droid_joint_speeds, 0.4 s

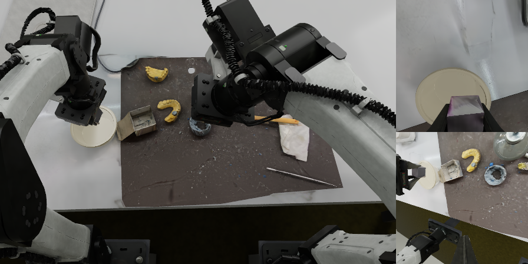R joints 34 84 79 -64 -19 37, 238 8 195, 9 46 -88, 3 -89 -46, 0. L joints 2 96 66 -57 -9 -72, 302 258 66, 5 15 -99, 97 -26 1, 35. Camera 3 6 698, 38 1 -93, 1 -100 -1

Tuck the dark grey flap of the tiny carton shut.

[0.00, 0.00, 0.00, 0.00, 0.00, 0.00, 1.00, 0.00, 0.01, 0.01, -0.01, 0.00, 0.00, 0.65]
